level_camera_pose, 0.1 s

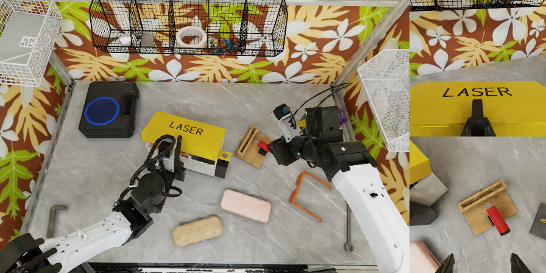R 218 631 301, -28 82 50, 87 0 49, 54. L -72 638 296, 28 13 95, 96 1 -29, 10. Camera 834, 1 89 46, 100 -1 0
R555658325472582550587500549054 L482660324528513595596501471010

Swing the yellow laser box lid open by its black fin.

L483652327527517595596500472007
